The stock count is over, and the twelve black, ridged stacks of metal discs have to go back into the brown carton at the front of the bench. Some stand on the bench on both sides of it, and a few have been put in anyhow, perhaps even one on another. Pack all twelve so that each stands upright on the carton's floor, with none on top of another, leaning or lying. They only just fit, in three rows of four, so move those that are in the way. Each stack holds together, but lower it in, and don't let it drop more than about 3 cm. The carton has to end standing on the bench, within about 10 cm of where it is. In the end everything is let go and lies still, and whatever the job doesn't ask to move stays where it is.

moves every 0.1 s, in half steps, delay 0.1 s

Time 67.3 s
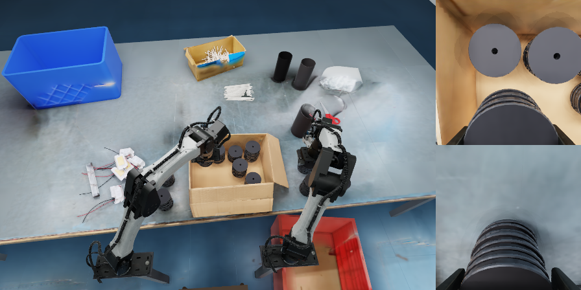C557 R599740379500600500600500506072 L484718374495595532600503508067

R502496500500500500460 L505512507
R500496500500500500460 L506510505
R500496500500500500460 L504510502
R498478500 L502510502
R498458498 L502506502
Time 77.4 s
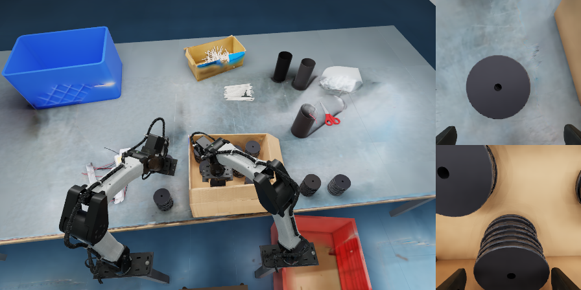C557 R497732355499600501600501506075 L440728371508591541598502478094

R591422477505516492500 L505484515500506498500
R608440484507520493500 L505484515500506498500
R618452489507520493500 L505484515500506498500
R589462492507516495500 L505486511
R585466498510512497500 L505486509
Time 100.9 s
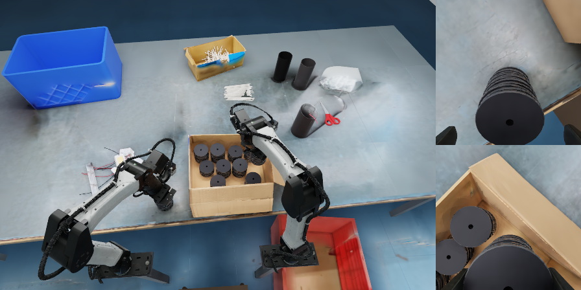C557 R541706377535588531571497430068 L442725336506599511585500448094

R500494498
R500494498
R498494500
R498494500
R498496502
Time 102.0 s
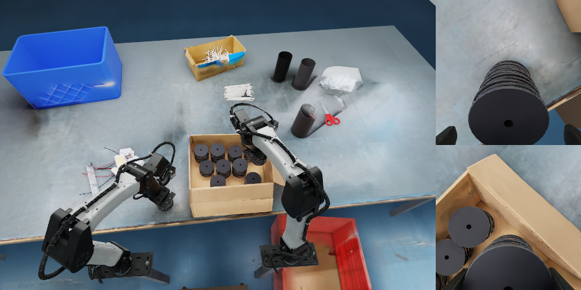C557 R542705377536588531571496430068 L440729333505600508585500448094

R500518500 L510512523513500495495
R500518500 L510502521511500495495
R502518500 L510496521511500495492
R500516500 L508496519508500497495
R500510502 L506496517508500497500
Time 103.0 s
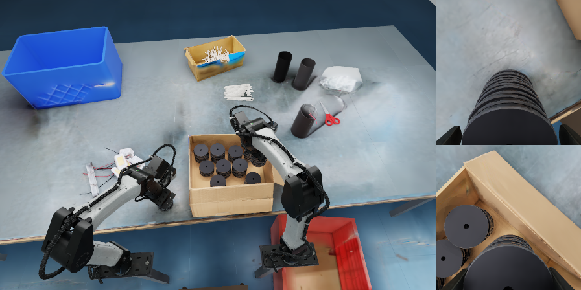C557 R542708376536588531571495430068 L441732335507599512585500448083

hold
hold
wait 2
R497510506502500500490 L500498500500500500494
R495520512504500502490 L500498500500500500494
R495542514506500503490 L500498500500500500460
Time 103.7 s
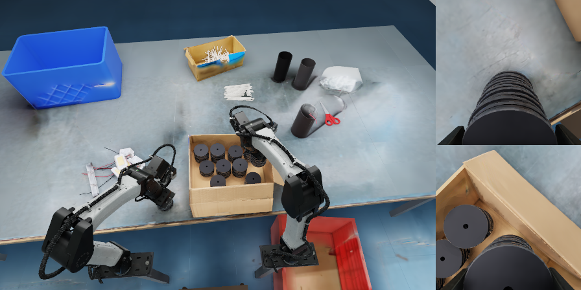C557 R542709376536588530571495430068 L441732335507599512585500448077

R492558517508500505490 L500498500500500500460
R492570515510500505490 L502478504502500498460
R490568519511500507490 L505458509504500496460
R490566519513500507490 L507434509506504497460
R490562519515500508490 L509414511511506495490
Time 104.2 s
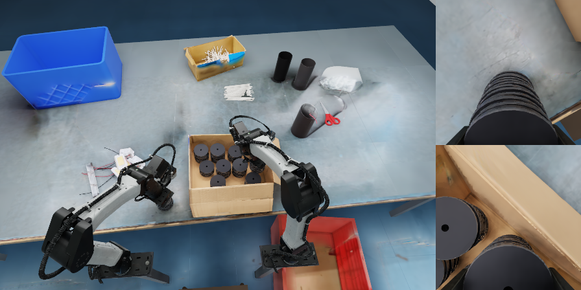C557 R542722376536588530571495430068 L441731335507599513585501448068

R493552513513500507490 L514404503506516497490
R495538510510500505490 L515406495500524502490
R495516512510500505490 L523408492494530503490
R495502512508500503490 L527414491491534505490
R495498512506500503514 L539424492492538503490
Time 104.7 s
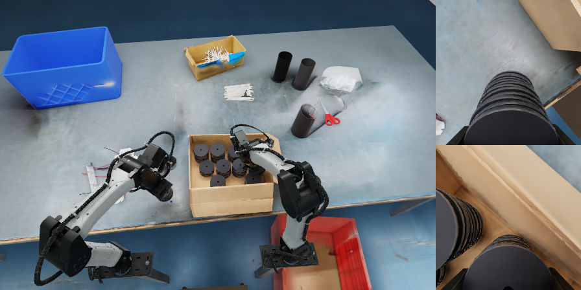C557 R542732375535588533571498430068 L444712339510598518580503441068

R495496510504500502508 L545434494492540503490
R496474500500498504507 L550440499492540501490
R495454491495496506500 L556440505494540501490
R494426483491492509500 L558452506496536500490
R496402478489486511500 L556462505496534500490
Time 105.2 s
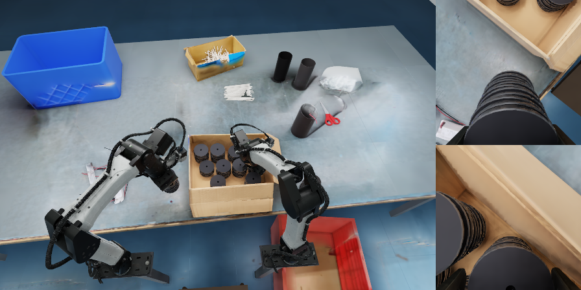C557 R542728376535587535571500429075 L453696342514598517564504423068

R497406470483482512500 L548474501494528499490
R511420451473472513500 L554478505494528499490
R526434438465464513500 L561480510496530498490
R530450439465466513500 L558484508496526498490
R538466437466460515500 L560488508498528496490
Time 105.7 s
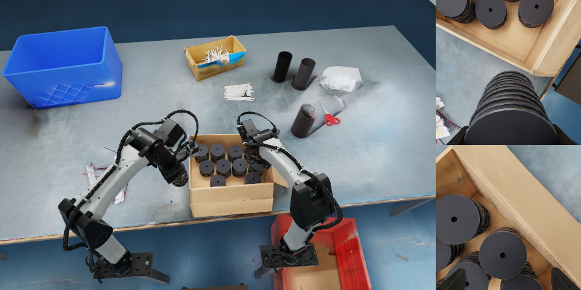C557 R546712371527591533578499438075 L463691346517597515550505414068

R544482438466456517500 L562492508498528498490
R542496442468458517500 L558494508496526498490
R548508440468456517519 L559500510496526498490
R550516444470454517519 L557506510496528498490
R549516450474456518510 L553508509496528498490
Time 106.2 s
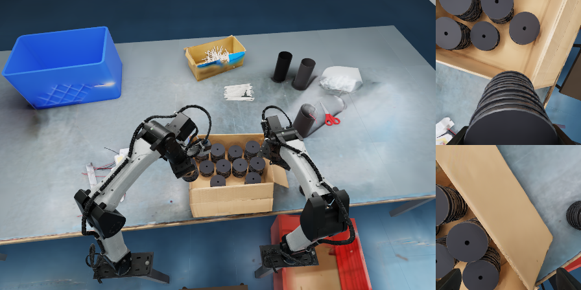C557 R557708365518595526587497451089 L471690349519597514539505408068

R551516451476454520500 L551512509496528498490
R551518453478452520500 L549516509496528498490
R549520452478454520500 L545518508498528498490
R546530456476458520500 L541530512498530500490
R542538460474460522500 L537538516500530500490
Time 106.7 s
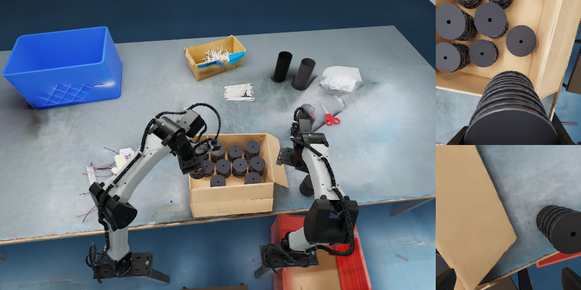C557 R574710359511598518594496467094 L477692352521597511526506403068

R536542463474464522500 L534540519500526500490
R540546464474466522500 L526546519500522500490
R539544468476470520500 L516550518500520502490
R537538469480472520500 L509554513498516502490
R525532474484476521500 L507550511496514504490
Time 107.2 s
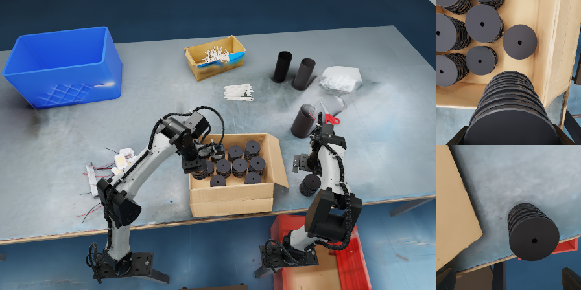C557 R589715354508599508598494479094 L479698354519598508512506401068

R512532483488480519500 L509546509496508502490
R503532492492482519500 L509542511496504502490
R498534498494486518500 L507548511494502501490
R496536500496488518500 L505544509494500501490
R496534504498490516500 L505542509494500501490
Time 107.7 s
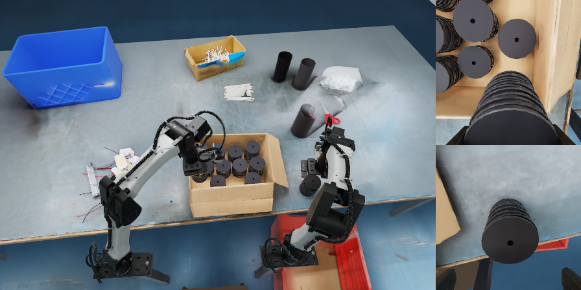C557 R595719351506600503599494487094 L479704354517598506508505400068

R495532506498492516500 L505540509492500501490
R497530510500492516500 L505540511492500501490
R497532508500492516500 L505542509492500503490
R495530508500494516500 L505540507492498503490
R491526505500494516500 L504534504492500501490
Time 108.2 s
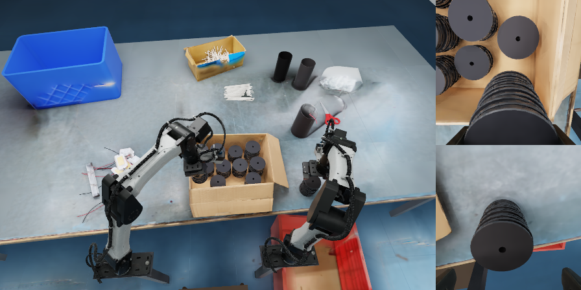C557 R598721351506600502599494489094 L479707355516599505508503400068

R487522507500494516500 L504530502494500501490
R483520504500496516500 L504526502494500501490
R483520504500496516500 L504524502
R484520502498496516500 L504522502
R482518504498496516500 L504520502
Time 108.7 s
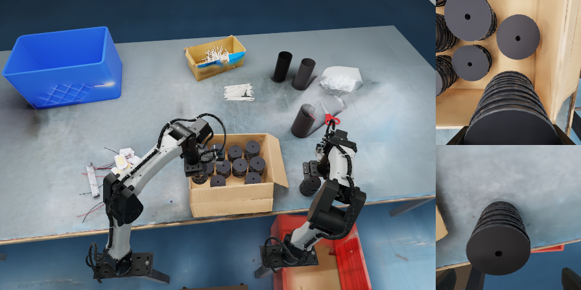C557 R598722352506600503599495491094 L479709355515599503508502400068

R484516502501498514500 L504514502
R486510503501498512500 L502508500
R492502503501498508500
R496500504
hold
